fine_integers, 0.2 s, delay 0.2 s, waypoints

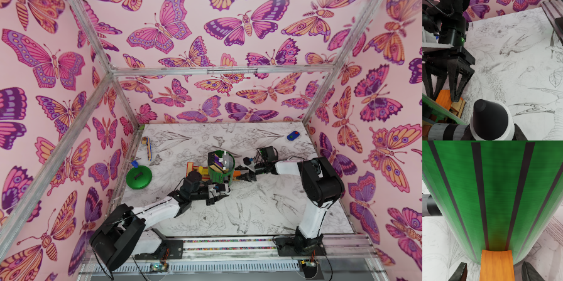R 329 -64 63, 0 93 -37, 100 0 -1, 49. L 204 10 125, 17 -92 -36, -97 -9 -23, 31. Camera -105 73 888, 62 0 -78, -2 -100 -1
32861,-6448,6289,-14893,-14768,-10005,4939,20377,959,12452,14927,-15993,12604,3114

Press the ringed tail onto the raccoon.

32876,-6481,6242,-14905,-14825,-10049,5018,20670,885,12616,14913,-15888,12865,0
